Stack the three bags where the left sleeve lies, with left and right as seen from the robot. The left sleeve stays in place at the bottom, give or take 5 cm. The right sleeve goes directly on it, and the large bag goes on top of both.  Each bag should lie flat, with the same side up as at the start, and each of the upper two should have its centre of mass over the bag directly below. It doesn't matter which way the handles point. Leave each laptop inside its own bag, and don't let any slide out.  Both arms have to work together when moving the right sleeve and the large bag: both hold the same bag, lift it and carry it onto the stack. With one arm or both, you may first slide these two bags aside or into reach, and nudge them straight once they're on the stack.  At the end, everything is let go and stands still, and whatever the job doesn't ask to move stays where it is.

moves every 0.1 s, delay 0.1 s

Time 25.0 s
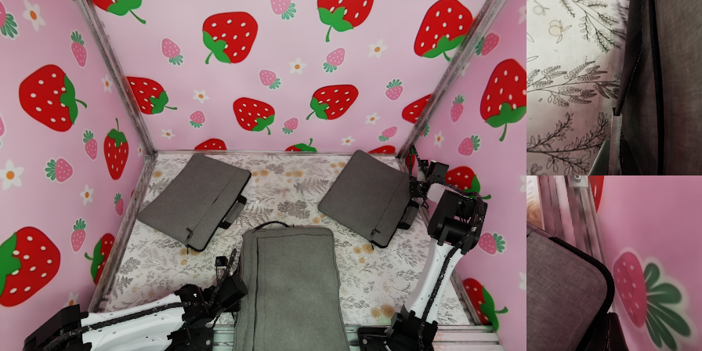C550 R669717419538572558592468479000 L479717313521587545597477499006

R495505498 L498499503500495498494
R496505497 L498499503501495499494
R497505497 L498499503501495499494
R498505496 L498499503501495499494
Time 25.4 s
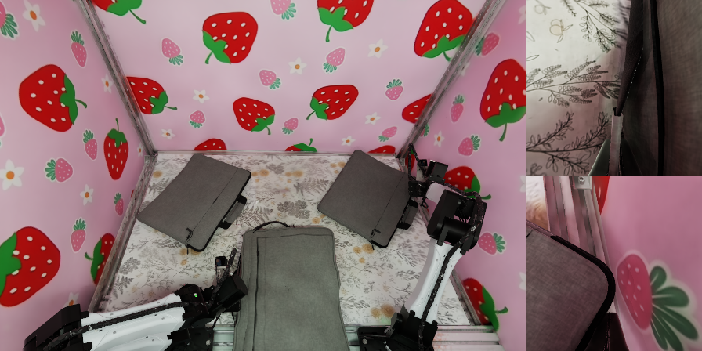C550 R668717420538572558593468479000 L479717313521587545597477500006

R498505496 L498499503501496499494
R498504496 L498499503501496499494
R498504496 L498499503501496499494
R499504496 L498499503501497499494
R499504496 L498499502501497499495
R499504497 L498499502500497499494
R499503497 L498499502
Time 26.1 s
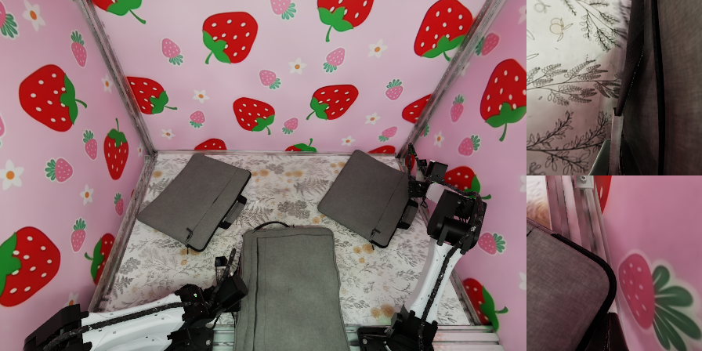C550 R668717419537572558593469480000 L479717312521587545597476500006

R499503497 L498500502
R500502498 L499500502
R500502498
R500502499
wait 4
R493501502501500501500
R486501505502499502500
R480501508503498504500
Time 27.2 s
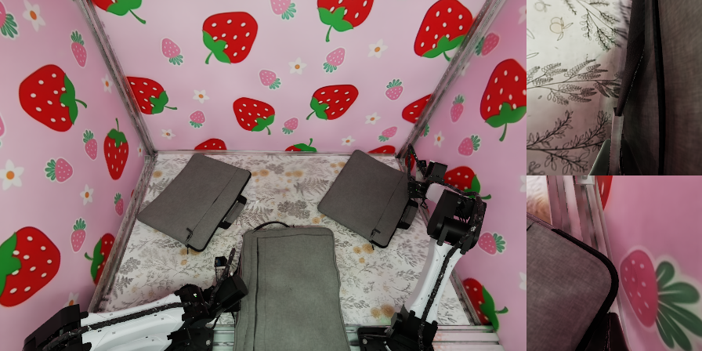C550 R667718419537573558593469480000 L480717312521587545597476501006

R474499511504497505500
R469499513504496506500
R465499515505495507500
R463499516505494508500
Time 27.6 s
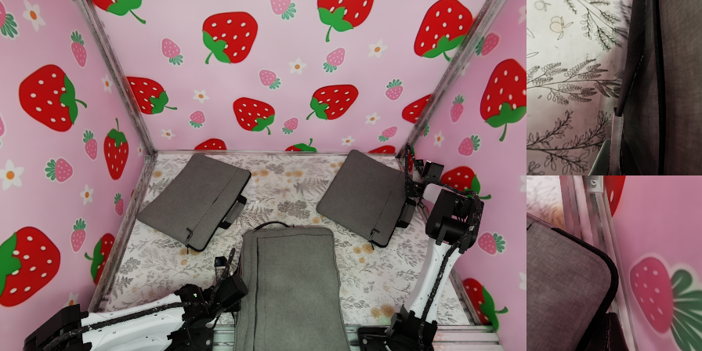C550 R664718421535571560593470481000 L480717312521587545597476501006

R463499516505494509500
R463500517505494510500
R465500517505493509500
R467500518506493509500
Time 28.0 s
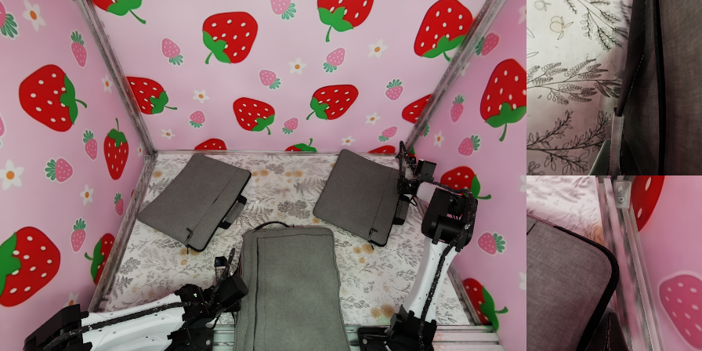C550 R655718426528571565596476485000 L480717312521587545597476501006

R469501519506493509500
R471501521507494510500
R473500523507494510500
R474500524507494510500
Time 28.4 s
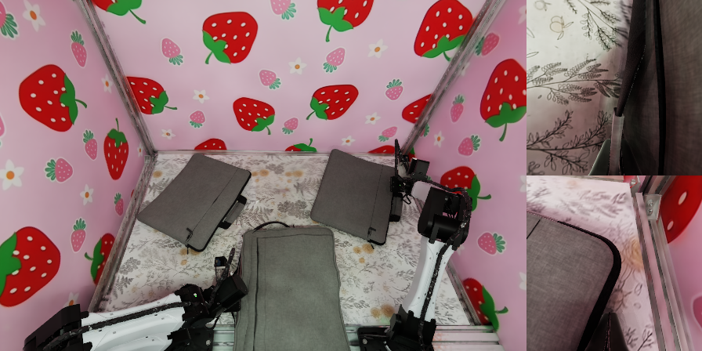C550 R647718430519570569598483490000 L480717312521587545597476501006

R476500523507494509500
R483500517505496508500
R487501515505497507500
R490501514504498507500
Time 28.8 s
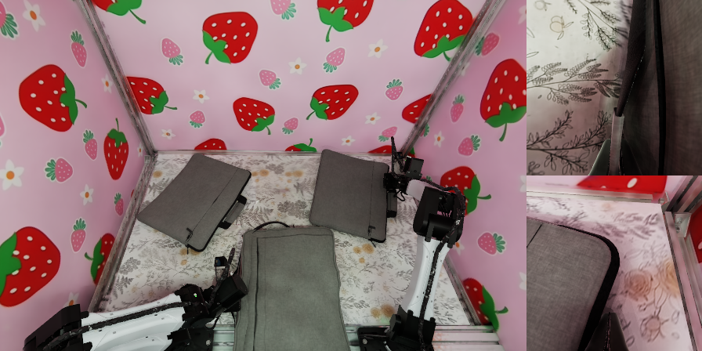C550 R640718435509567573599490496000 L480717312521587545597475501006

R491501514504498506500
R493501512504499505500
R494501510503500504500
R495501510503500504500
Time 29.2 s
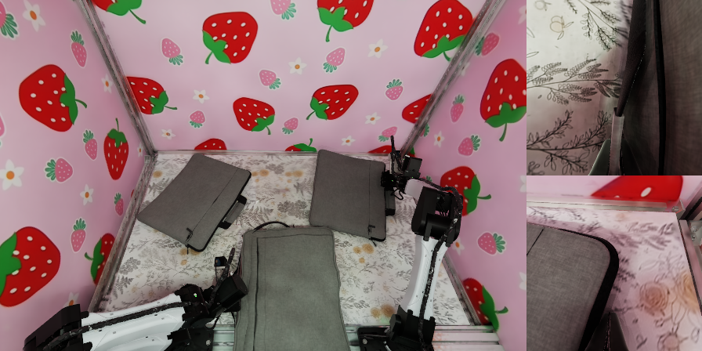C550 R637718438504566575600495500000 L480717312521587545597475501006

R494501511503500504500
R493501512503499505500
R495501510503500504500
R498501507502501503500
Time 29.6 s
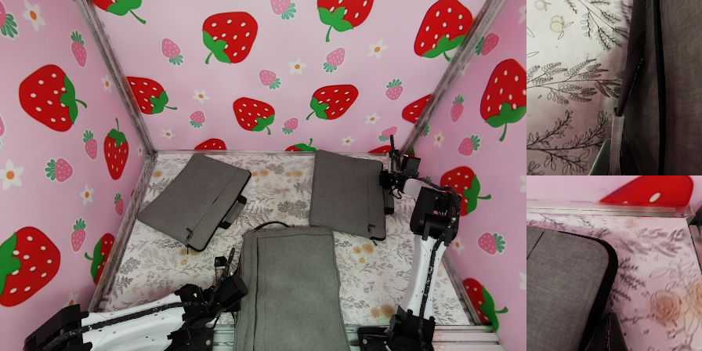C550 R635718440500564577600498502000 L480717312521587545597475501006

R501501505
R502501505
R502501505
R502501505
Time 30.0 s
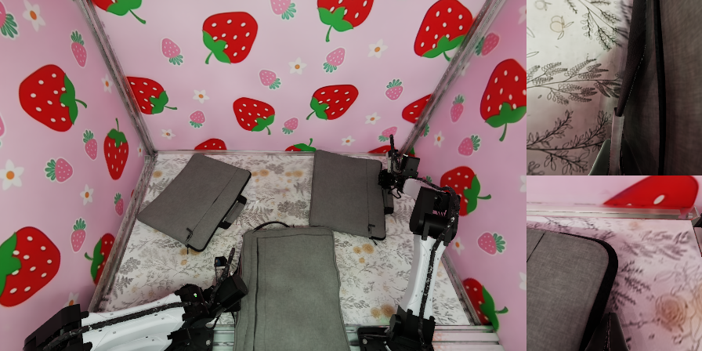C550 R634718440499564577600499502000 L480717312521587545597475502006

R503501504
R504501502
R505501501
R505501500
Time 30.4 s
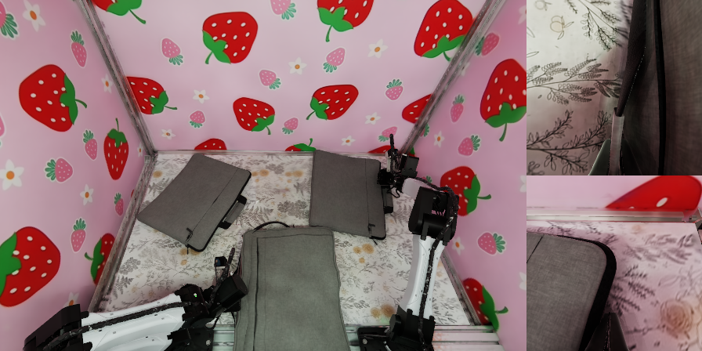C550 R633718441498563577600501502000 L480717312521587545597475502006

R505501500
R505501500
R505501499
R505501499
R499501504501499499500
R493501509502496499500
R487501514503493499500
R482501516504491499500
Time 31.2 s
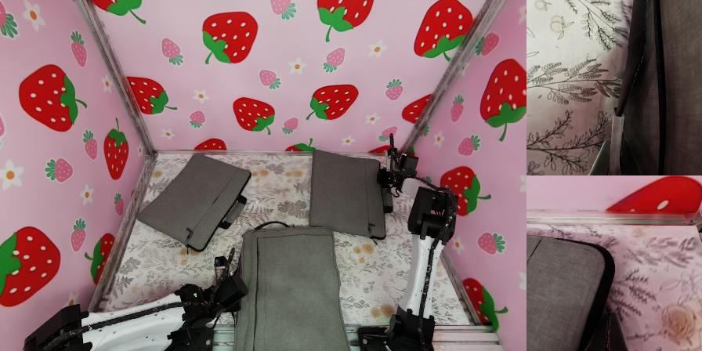C550 R633718443497562578600502503000 L480717312521587545597475502006

R478501516504490499500
R476502517504489498500
R475502517505488497500
R474503517505488497500
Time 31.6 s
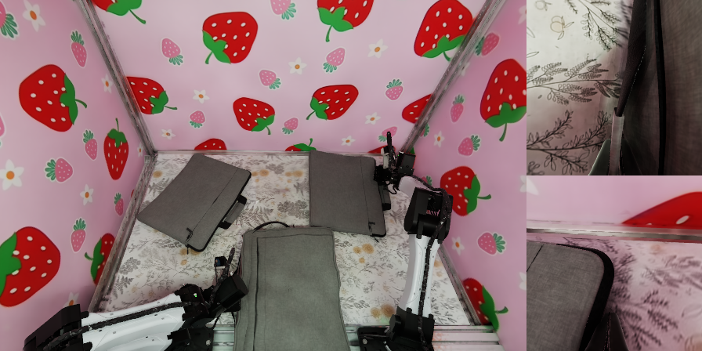C550 R629718448490559580599504510000 L480717312521587545597475502006

R474504516504487497500
R473505516504487496500
R473506515504487496500
R473506514504488496500
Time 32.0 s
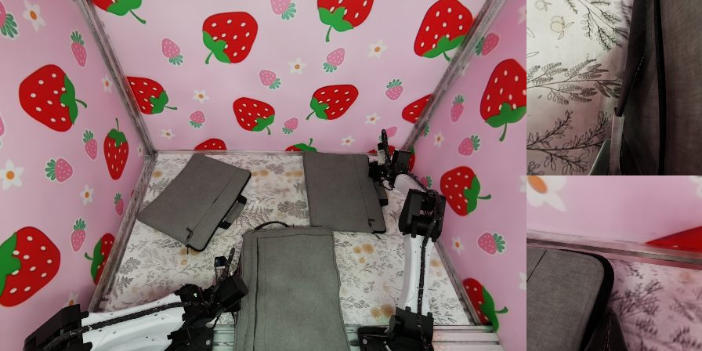C550 R623717453481556581598505519000 L480717312521587545597475502006

R474508514504488496500
R474508514504488496500
R479510509502490496500
R485511503501493495500
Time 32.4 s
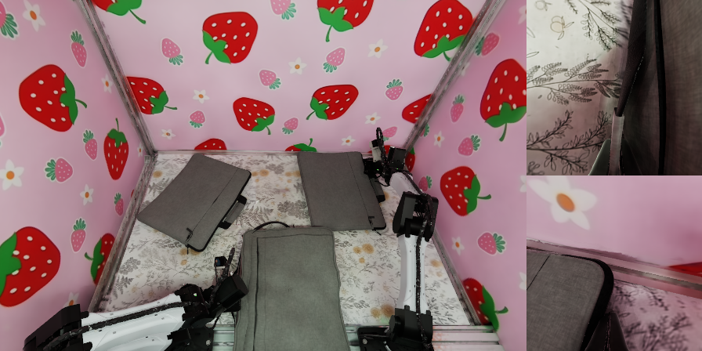C550 R617716458473551581596505529000 L480717312521587545597475502006

R500508494499500497500
R510504488499506499500
R512494479498510504514
R514485472496513508507
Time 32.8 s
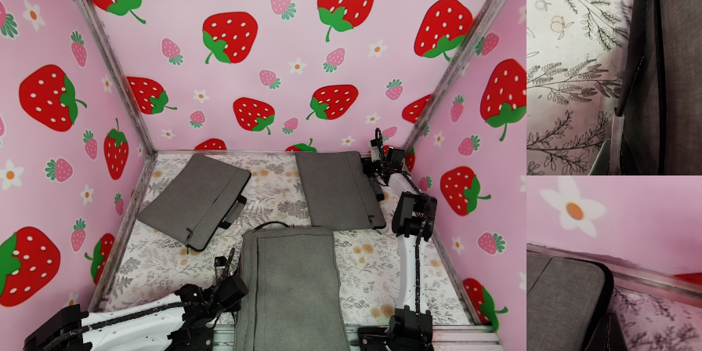C550 R616715458473548583596504528001 L480717312521587545597475502006

R511471465495515513506
R504456462497516518500
R501449461499517520513
R498445463502517521512
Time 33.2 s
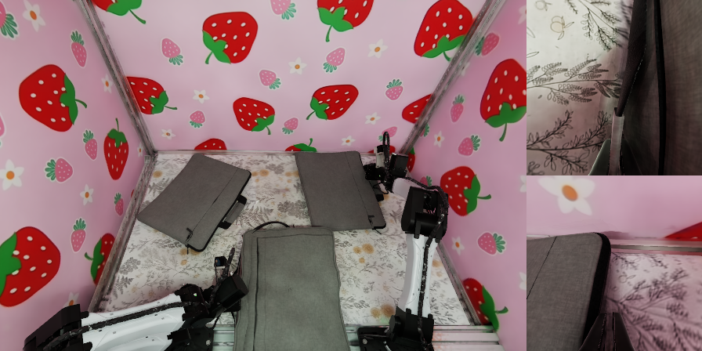C550 R617714446478552582597518514009 L480717312521587545597475502006

R499450477505513516507
R499451477507513515511
R509448476509517514510
R513451479508515512505
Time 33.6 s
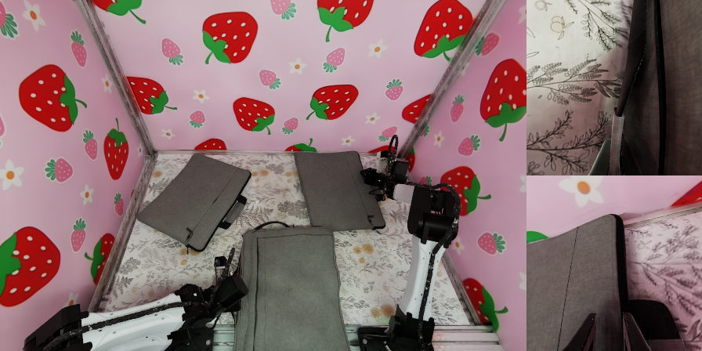C550 R611711434477553582593537503025 L480717312521587545597475502006

R513450478508517513511
R515449476509519514511
R522451480510518510506
R527449479510521511511
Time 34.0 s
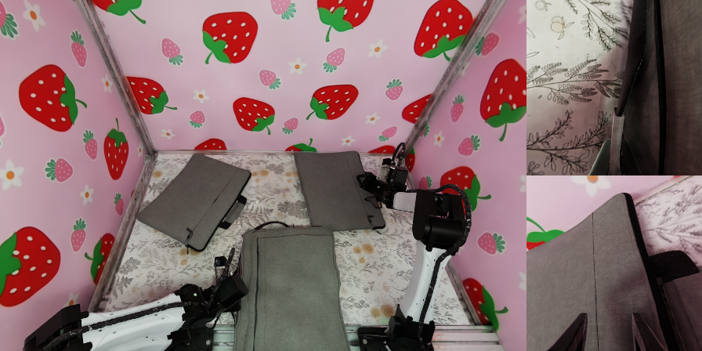C550 R605709423474552581585552494038 L480717313521587545597475502006

R528446479511523511511
R530448482511521508506
R529448481511523509507
R530446480513525510507
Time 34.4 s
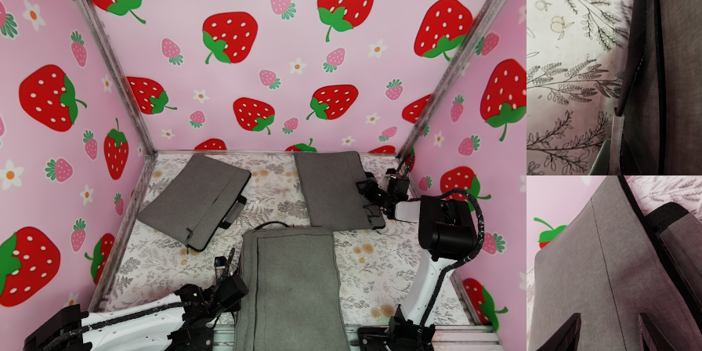C550 R602708413474552581575564483050 L480717313521587545597475502006

R531447485513523507500
R530449483514524508500
R530450482515525509500
R531450485515523506500
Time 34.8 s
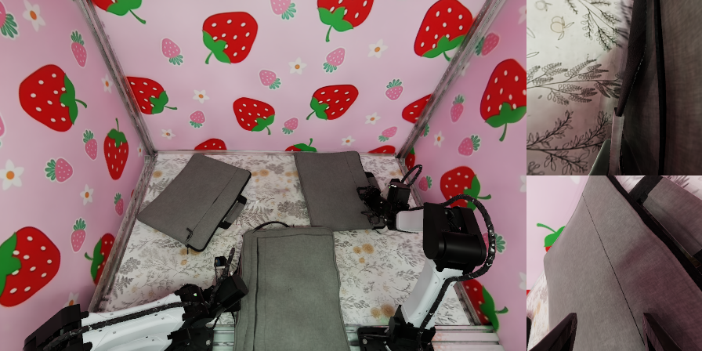C550 R600707403477552582563572471055 L480717313521587545597475502006

R530450484515524508500
R529452482515526509500
R530452486515524506500
R528453483515524508500
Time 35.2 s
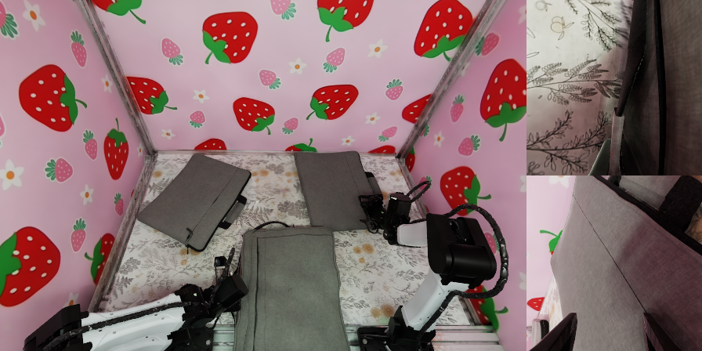C550 R598707392481552583548579462055 L480717313521587545597475502006

R529454482515526510500
R529455486516524507500
R528456484516525508500
R528457482516526510500
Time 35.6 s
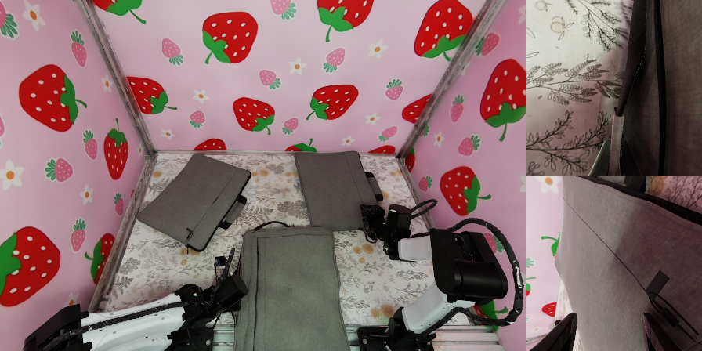C550 R596707381485553584533583454055 L480717313521587545597475502006

R529457487516524507500
R529461490516523506500
R528465493516523506500
R528467494515521504500
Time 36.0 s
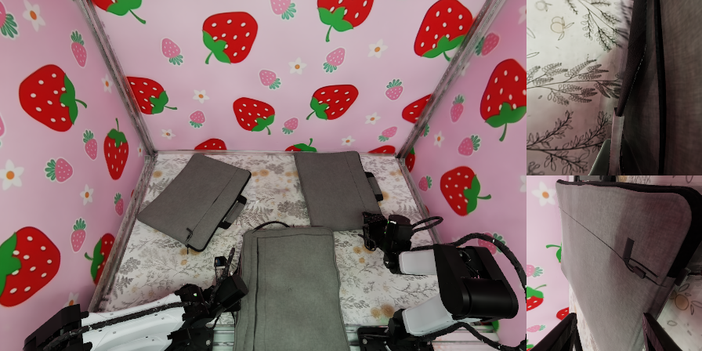C550 R594707373488552584517585450055 L480717313521587545597475502006

R529468498516520502500
R530468505517519501500
R529471505517518500500
R529469508517517498500
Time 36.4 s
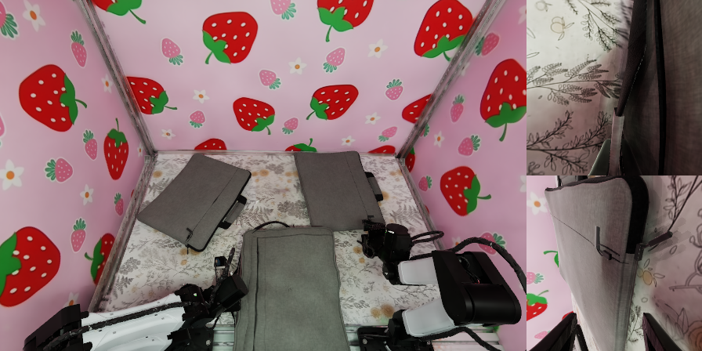C550 R594710367490553584507585447055 L480717313521587545597475502006

R529469509517516498500
R530468510517516497500
R530470509516515497500
R529471509515515497500
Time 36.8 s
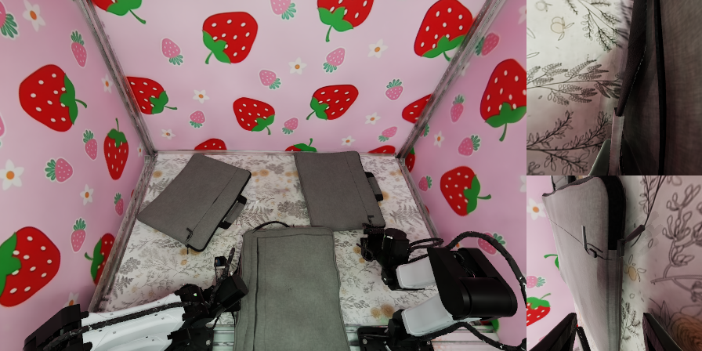C550 R594712365492553585503585447055 L480717313521587545597475502006

R528470510516515497500
R527472509515515497500
R528472509514514497500
R528472509513514497500
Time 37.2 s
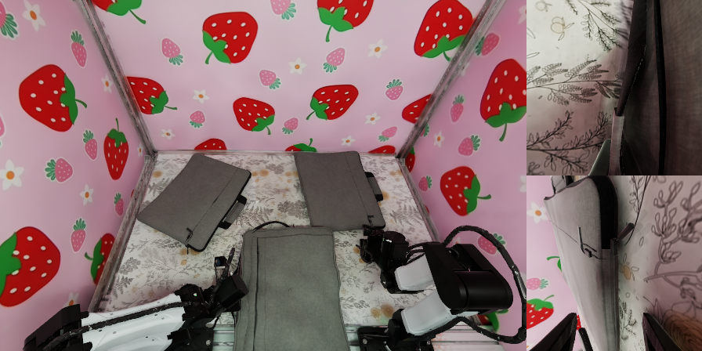C550 R593713364493551586500586449055 L480717313521587545597475502006

R528473509512513496500
R528472509512513496500
R528473509512513495500
R528473509512512495500
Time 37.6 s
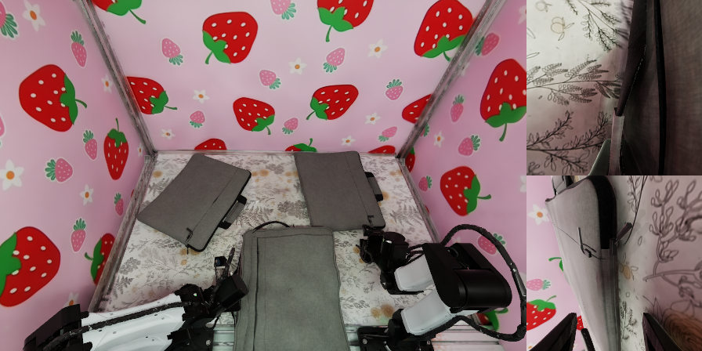C550 R594713364494550586499586450055 L480717313521587545597475502006

R525473509512511495500
R520475509511509496500
R513481507508506497500
R508491503504503498500
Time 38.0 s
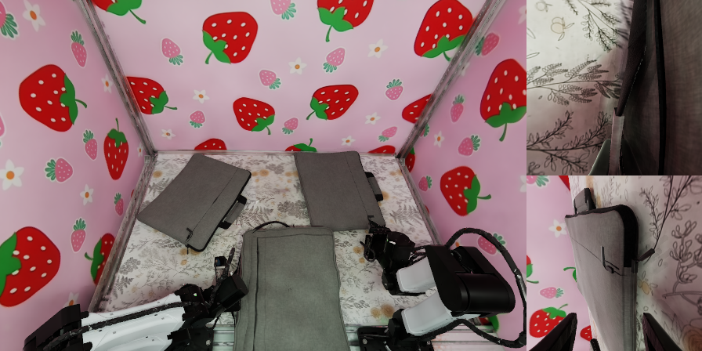C550 R599708366502543590497590457055 L480717313521587545597475502006

R504498501
hold
R499502500
R498502499
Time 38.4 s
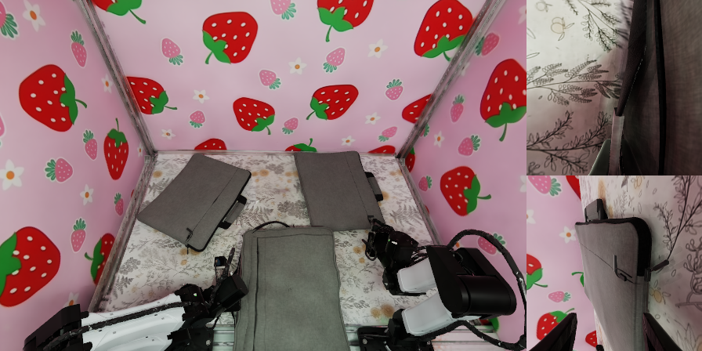C550 R600706367505540592497592460055 L480717313521587545597475502006

R498502499
R498502499
R498502499
R498502500
R499502499
R499502499
R499502499
R499502500
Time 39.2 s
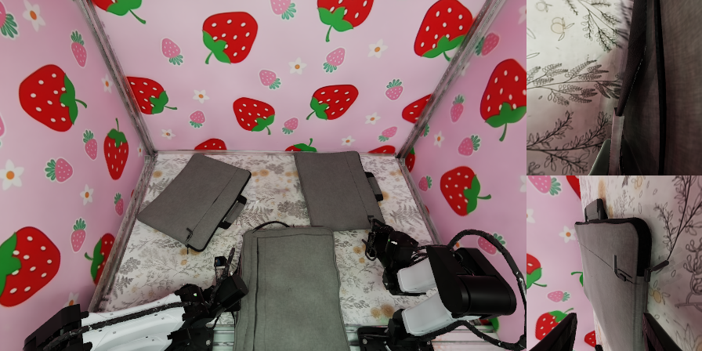C550 R600706367505540591498592460055 L480717313521587545597475502006

hold
hold
hold
hold
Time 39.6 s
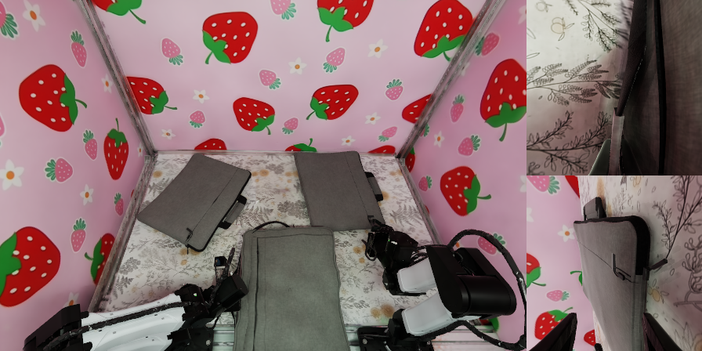C550 R600706367504541591498591460055 L480717313521587545597475502006

hold
R499506501
R498512501499501500500
R497515502
R498510504
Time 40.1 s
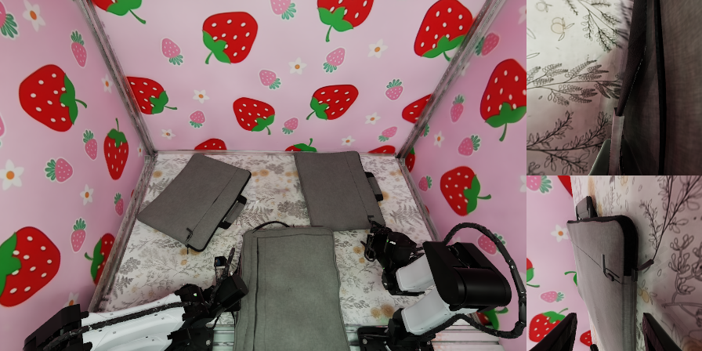C550 R600710366504544590498590456055 L480717313521587545597475502006

R499503507504501500500
R500500509506502500500
R500502510505502500500
R501503511504502500500
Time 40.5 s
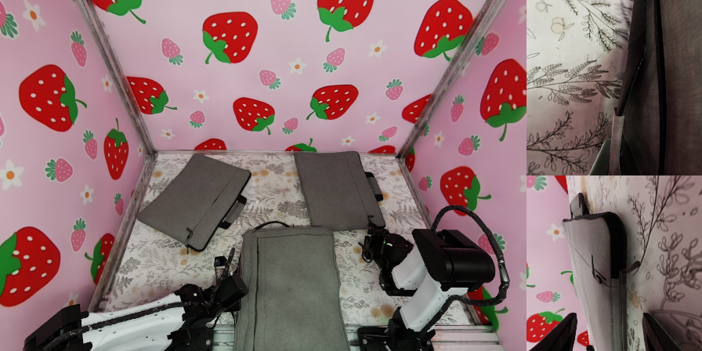C550 R599713367503542591498591458055 L480717313521587545597475502006

R501504511
R502505511501502500500
R502505512
R502505513501502500500
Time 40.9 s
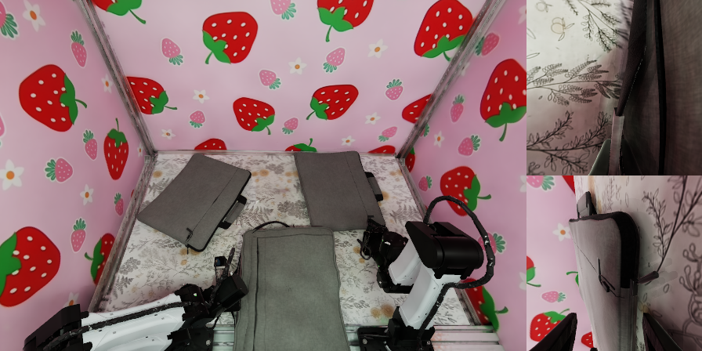C550 R599712372503538592498593462055 L479717313521587545597475502006

R502505513
R502504512
R503504510500502500500
R503504509
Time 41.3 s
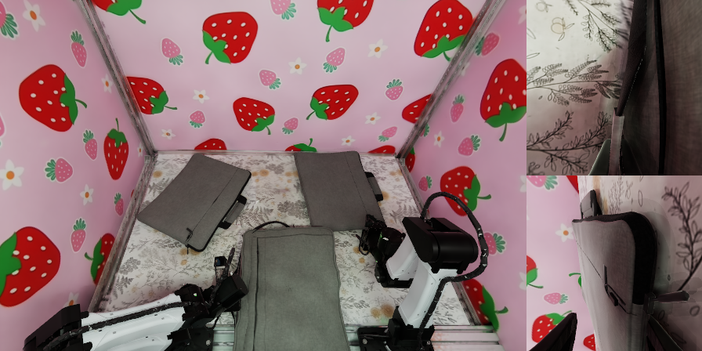C550 R599712376503536593498593464055 L479717313521587545597475502006

R503503510
R502503512501502500500
R502502513
R501502510
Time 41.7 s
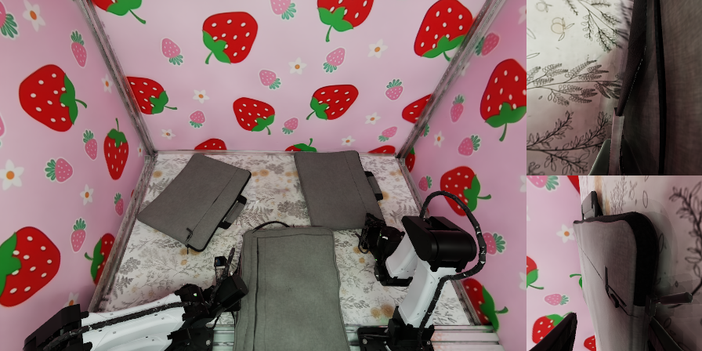C550 R599712377504535594499594465055 L479717313521587545597475502006

R501503507
R501503506
R501503506
R501503506
R501503506
R501503506
R501503506
R501503506
R501503506
R501503506
R501503506
R501503506
R501505504499501500483 L497499499500500500522
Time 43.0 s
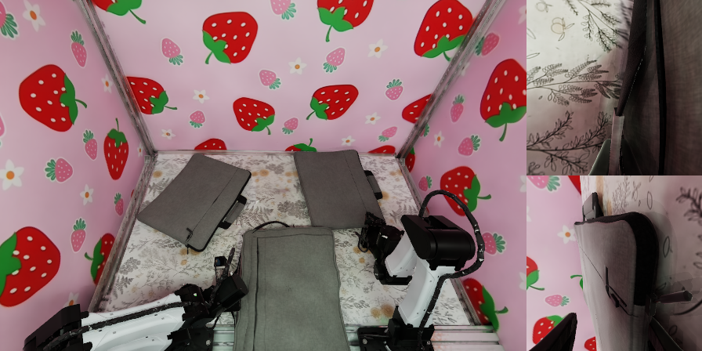C550 R600712378504535594499594465055 L479717313521587545597475502006

R501506502498501501483 L495498499500500500522
R500505501498501501473 L493495498499501501516
R500502500499501501482 L499496490495505500500
R499499501501501500476 L497492485492507502500
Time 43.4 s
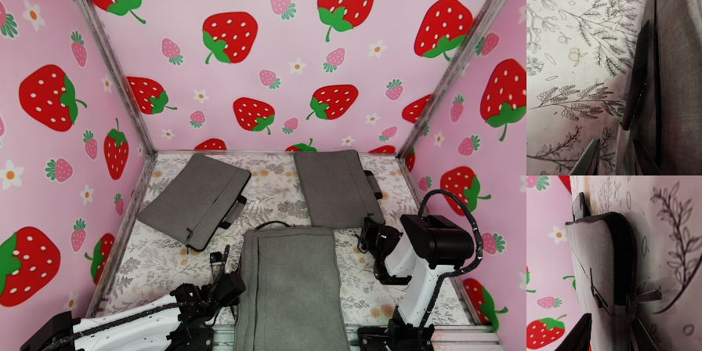C550 R600716377504539592498592461026 L478712318520581555596472506026

R500496502502501500484 L491493480489508505500
R500496502502501500484 L492490483487508505500
R500496502502501501486 L495491486485509505500
R504493502502500501486 L505497492484510503508
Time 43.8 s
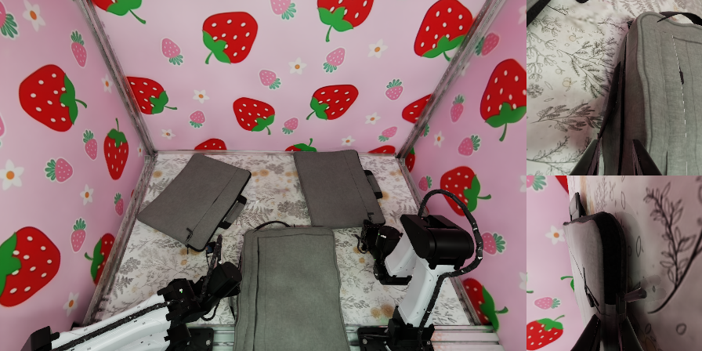C550 R600716377504540592498592460014 L479698322524575561593464508026

R508490502503499501486 L514503494483512500508
R508488502503498500490 L519509493483513499500
R512485502503497500490 L527506496484513495505
R514481502503496501490 L533501499486513491505
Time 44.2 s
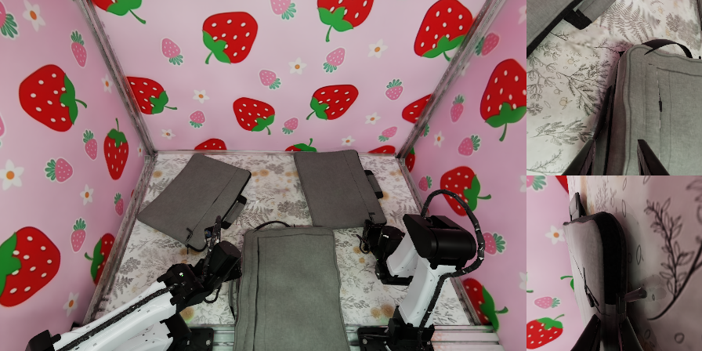C550 R601716377503540591499592460014 L481691329524577560592462512035

R515479502504495501490 L535500502487512490500
R515477501505495501490 L537503504487512489506
R514475502506496501490 L539505505488512488505
R513474502506496502490 L539507505488512487500
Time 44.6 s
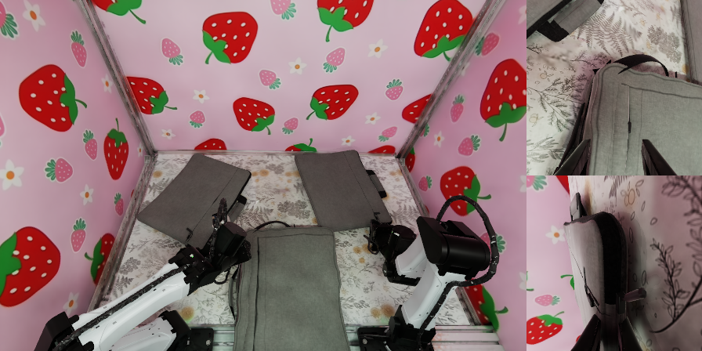C550 R606714376499542591502591458014 L488686338530575559588454514042

R513472501507496502490 L541510506488512486504
R514471500508496502490 L542512508489511485505
R513470500509496502490 L543513508489511485500
R513469499509497502490 L544514509489510484505
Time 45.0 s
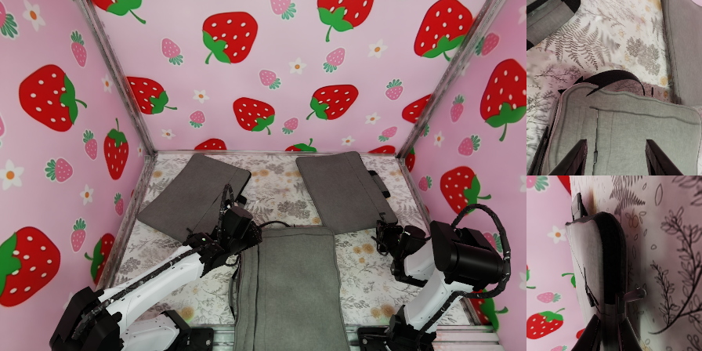C550 R610712374495542590503591458014 L496684349537572559582445515048

R513467498510498502490 L545512510489510483500
R513467497510498502490 L545512510490510483500
R512468495511498502490 L545513510490510483500
R512467494512499501490 L545513510490510483500
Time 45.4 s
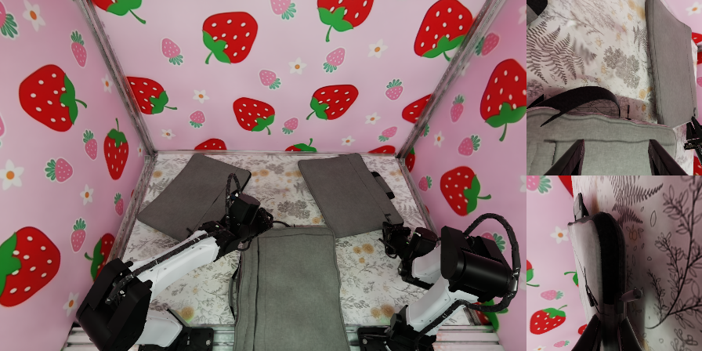C550 R614710371493542590503591458014 L505684360545566560573434518052

R511467493512499501490 L545513510490510484500
R510466493512499500490 L545513510491510484509
R510466493513499500490 L545514510491511484509
R509466493513500500490 L544515509491511485500
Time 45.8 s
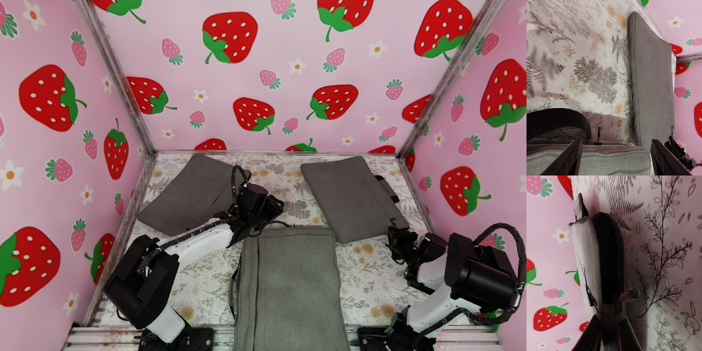C550 R617709365492542590502591458014 L515683371552559562563425519058

R508467492512500500490 L543518510490511485500
R507466491512500500490 L544519509490511485500
R507467492511500499490 L543521507490511486500
R506469498511500499490 L542527506491512487500
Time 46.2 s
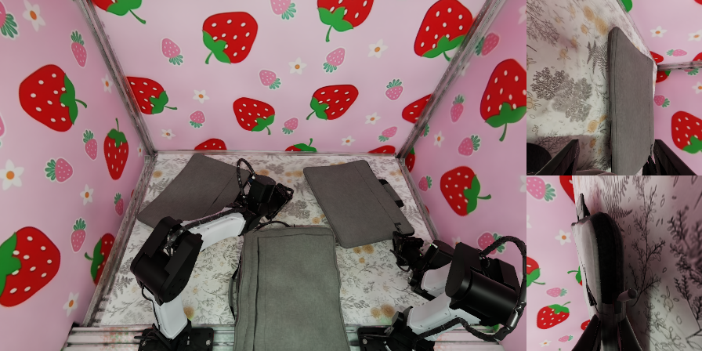C550 R619708360493542591501591458014 L524683383558551564551417520061

R504471504511499499490 L542531506491512488500
R503473508511499499490 L540534505491512489500
R503473508511499499490 L540538505491512490504
R503473508511499499490 L539540505491512491504
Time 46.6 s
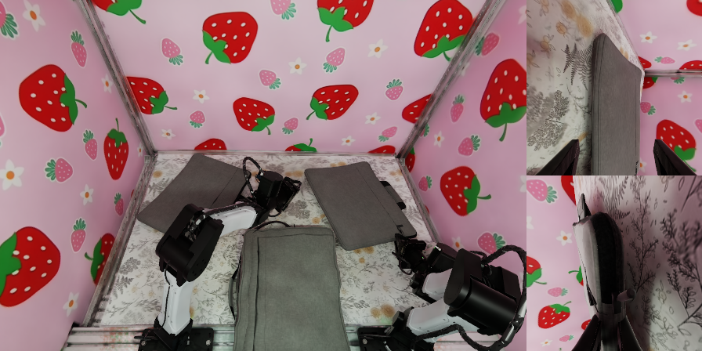C550 R619707358494542591501591458013 L532687394562544565540411521061

R503473508511499499490 L539541505492513491500
R503473508511499499490 L539544504491513492500
R503475508510499499490 L538545502491513493500
R503479508509500499490 L536544500491513493500
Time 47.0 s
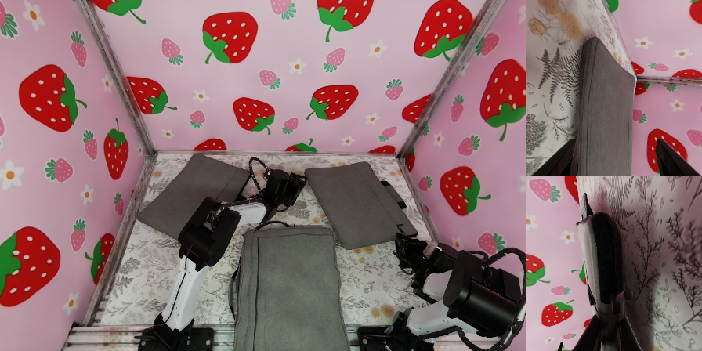C550 R619705358493540591500592460013 L540692404564537567531407522064

R503482508508500498490 L529539490492514496500
R503484507507500497490 L526540485491514497500
R503485507507500497490 L525540484492514499500
R503487506506499496490 L526540485492515499500
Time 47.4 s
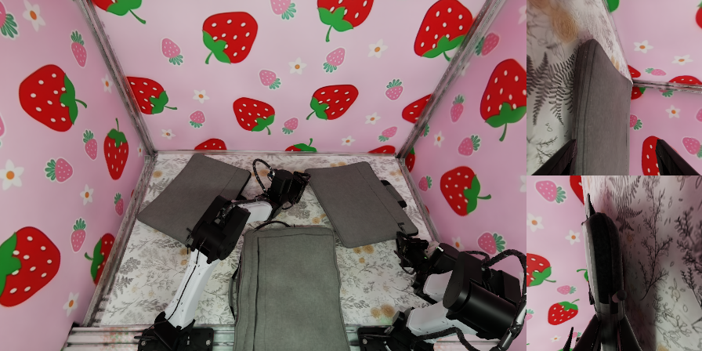C550 R619703358493538592498593462013 L545696410566533568525406522064

R502489506505499496490 L525544483491515500500
R501492505504499496490 L521542478491515501500
R501494504503499497490 L520541476491515502500
R501496503502499497490 L520540475491515502500
